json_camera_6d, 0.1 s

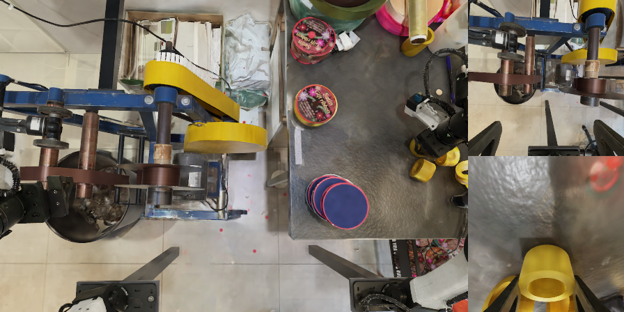R 482 -29 822, 5 24 97, 83 -55 9, 50. L -344 49 588, 1 -30 96, 100 -4 -2, 94. Camera 843, 0 -14 -99
{"right": {"position": [0.482, -0.029, 0.822], "rotation": [-0.554, -0.802, 0.222, 0.831, -0.548, 0.094], "gripper": 0.050}, "left": {"position": [-0.344, 0.049, 0.588], "rotation": [-0.045, -0.954, -0.295, 0.999, -0.040, -0.021], "gripper": 0.094}}

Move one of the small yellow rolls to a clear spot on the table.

{"right": {"position": [0.480, -0.032, 0.820], "rotation": [-0.550, -0.806, 0.217, 0.834, -0.545, 0.090], "gripper": 0.046}, "left": {"position": [-0.344, 0.049, 0.588], "rotation": [-0.044, -0.954, -0.295, 0.999, -0.040, -0.022], "gripper": 0.094}}
